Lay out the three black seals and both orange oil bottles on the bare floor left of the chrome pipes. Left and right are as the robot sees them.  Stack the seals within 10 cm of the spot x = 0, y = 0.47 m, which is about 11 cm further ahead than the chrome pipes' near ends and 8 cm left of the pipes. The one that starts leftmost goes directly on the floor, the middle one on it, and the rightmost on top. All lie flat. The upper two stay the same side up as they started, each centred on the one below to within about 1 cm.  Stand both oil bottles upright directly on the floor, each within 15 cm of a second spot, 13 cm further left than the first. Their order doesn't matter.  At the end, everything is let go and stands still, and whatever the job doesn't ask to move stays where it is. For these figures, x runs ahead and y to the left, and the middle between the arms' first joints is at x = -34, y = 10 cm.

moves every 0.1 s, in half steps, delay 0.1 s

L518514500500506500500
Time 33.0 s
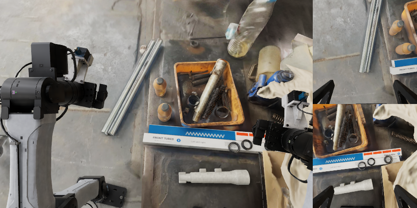C565 R582631286509589545598500481094 L450629316510587548598501478094

L535530503500512500500
L566554504500522500500
L589564506504530499500
L606572510506536499500
L612576515509536496500
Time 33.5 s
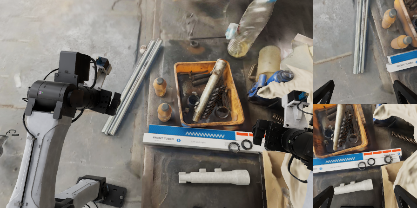C565 R582631286509589545598500481094 L461641315516590542593500464094

L615576522511536496494
L618576524511536496494
L622574527511538496495
L625582531509538494500
L616580528509536494500
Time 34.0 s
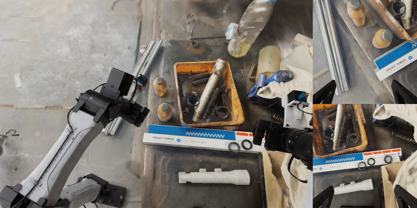C565 R582631286509589545598500481094 L485660315527590535580499440088

L608572526509534494500
L574536523511524494500
L547510519510516492500
L523492511509508492500
L513492505505506495500
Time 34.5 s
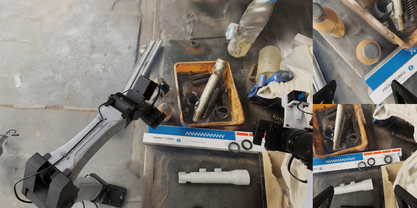C565 R582631286509589545598500481094 L499672318532589532570500429088

L510496500502506498500
L507498496
L507498496
L507498496
L507498496
L507498496
L507498496
L507498496
L505498497
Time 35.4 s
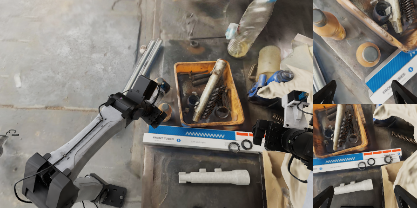C565 R582631286509589545598500481094 L499672319534588533569501428088

L506498499
L504498499
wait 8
L509514506
L519530510
L533556520
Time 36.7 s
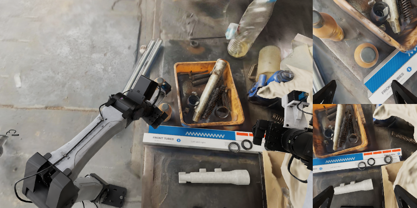C565 R582631286509589545598500481094 L501672319535588532568500426088

L538578525
L537590531
L537588537502494500500
L531574540505492497500
L529562541507492496500
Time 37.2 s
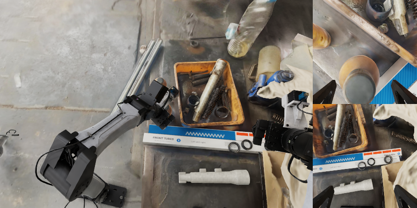C565 R582631286509589545598500481094 L509688322535589529566499424088

L516538529505492497500
L506518519506492499500
L498506511504494499460
L495508505502494502460
L492510502500494502474
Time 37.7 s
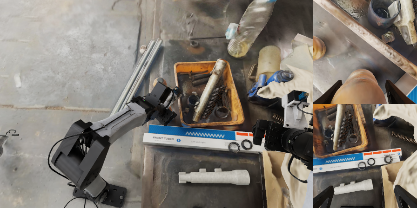C565 R582631286509589545598500481094 L512693326536588532566500425063

L492510500498494502487
L492510500498494502488
L492510500498494502488
L492510500
L492510500
L492510500
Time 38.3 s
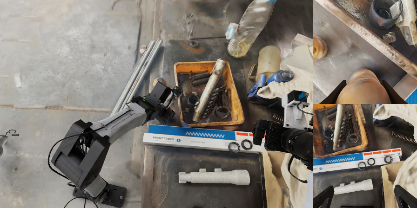C565 R582631286509589545598500481094 L512693326536588532567500426056

L494510499
L494510499
L494508499
L496508499
L495510497
L496508499
L491484498
L487460499
L462422502500496502490
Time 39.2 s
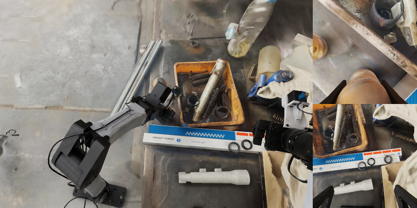C565 R582631286509589545598500481094 L512693326536588532568499427056

L438384507500492502490
L397378518506482499490
L363388531509474496490
L340424528507470496490
L334458517502472500490
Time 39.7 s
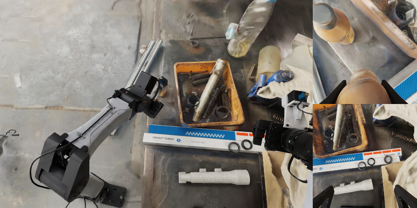C565 R582631286509589545598500481094 L495680330530588536577500436056

L338478508500474500490
L346480506502476498490
L349472512505478497490
L352466515507478496490
L352464517507478496490
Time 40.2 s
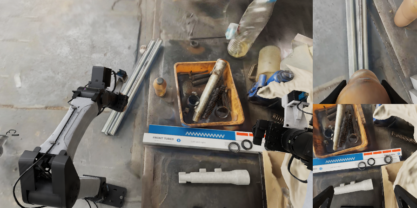C565 R582631286509589545598500481094 L460679334518590540591500459056

L355464519509480496490
L354460527510480498490
L352462534510480498490
L352466534510478498490
L351466532510478498490
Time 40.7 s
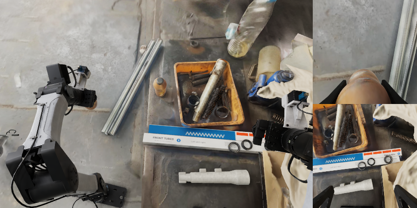C565 R582631286509589545598500481094 L427678337508590543598500482056

L351468530510478500490
L351468532510478500490
L365490529508482500490
L379510526508484500490
L416536520508494498490
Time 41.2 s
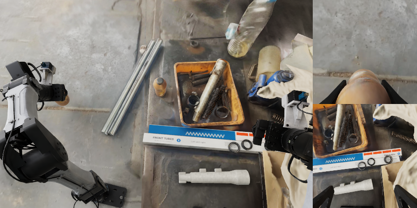C565 R582631286509589545598500481094 L396680341499590544600500504056

L443548520510502500490
L468530523513506503490
L482516522515508505490
L490506519513506503490
L491504516513506503490
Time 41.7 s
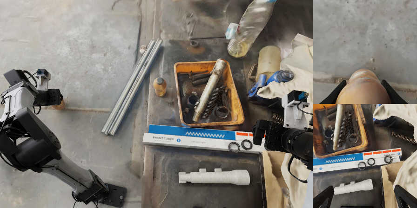C565 R582631286509589545598500481094 L387692342498590543600499507056

L491506514513506501490
L494510511510506500490
L494502511510506500490
L494500511508504500490
L494500511509504502490
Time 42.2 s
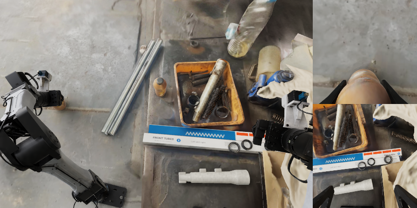C565 R582631286509589545598500481094 L387694342498590544600499507056

L494500511509504502490
L494500511509504502490
L494500511507504503490
L494500511507504503490
L492500512507504503490
L492500510507504503490
L492500510507504503530
L492500510507504503530
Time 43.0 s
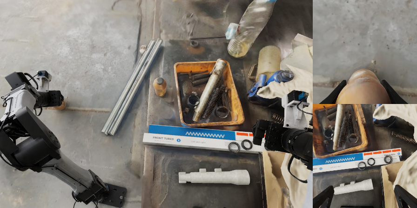C565 R582631286509589545598500481094 L387694343498589545600499507060

L494500509506504501521
hold
hold
L504500499
L505480487
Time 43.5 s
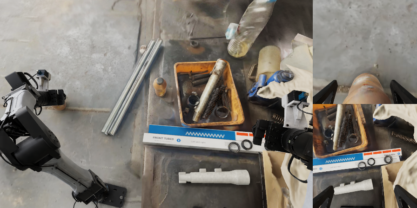C565 R582631286509589545598500481094 L386694344497588547600500506084

L504458472
L505416448
L505372427
L534342427504508501500
L565336439504514501500
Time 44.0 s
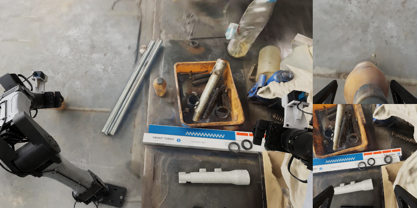C565 R582631286509589545598500481094 L386686338498589546600499506084

L618382469502526500500
L656432491497532497500
L684466510495538495500
L685484512492536493500
L670482509495528495500
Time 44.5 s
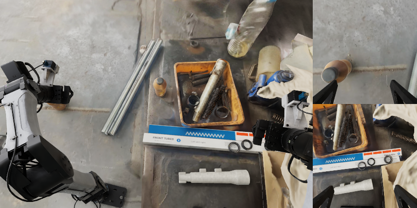C565 R582631286509589545598500481094 L410668337506587548599501486084

L659476509498524498500
L657474509500524500500
L654472512500524502500
L650478515500522502500
L648478522502522502500
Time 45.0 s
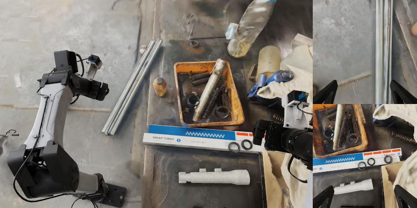C565 R582631286509589545598500481094 L446667341520588543592499461084

L646484530502522502500
L645494537502522502500
L645506539502522502500
L647510538504522501500
L635510539506520501500
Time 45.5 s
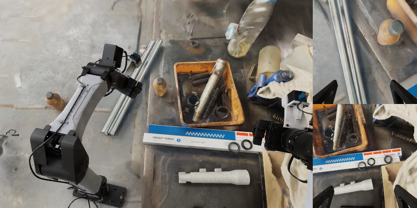C565 R582631286509589545598500481094 L479670346528589535581498441084

L624510537508520498500
L576498531508510498500
L534486524508502498500
L505476515508496498500
L497472515508494498500
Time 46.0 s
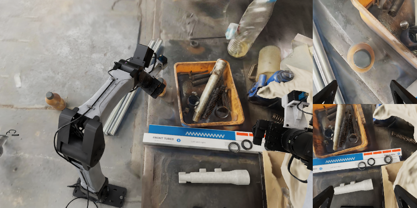C565 R582631286509589545598500481094 L499676349533589531572498431084

L497474513508496498500
L497474513506496501500
L496474511506496501500
L496474511506496501500
L496478509506496499500
